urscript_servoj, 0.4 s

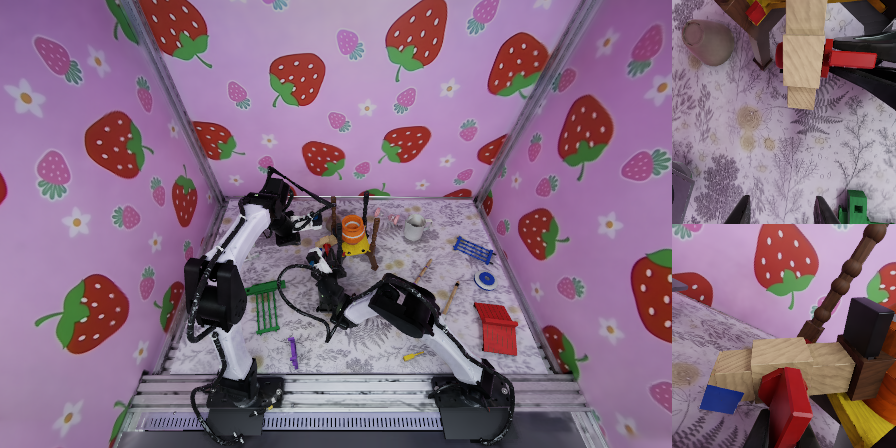R joints 60 139 73 67 59 -29, 395 83 106, 100 0 2, -1 -89 46, 14. L joints -11 106 98 -62 12 68, 411 187 173, 27 -28 -92, -96 -18 -22, 38. Camera -124 55 882, 64 0 -77, 0 -100 -1
servoj([1.0421, 2.4179, 1.2765, 1.1732, 1.0346, -0.5065]) # right
rq_move(217) # right
servoj([-0.1889, 1.8575, 1.7021, -1.0765, 0.2132, 1.1885]) # left
rq_move(154) # left

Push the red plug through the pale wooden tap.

servoj([1.0433, 2.4640, 1.2810, 1.1911, 1.0453, -0.4781]) # right
rq_move(224) # right
rq_move(152) # left
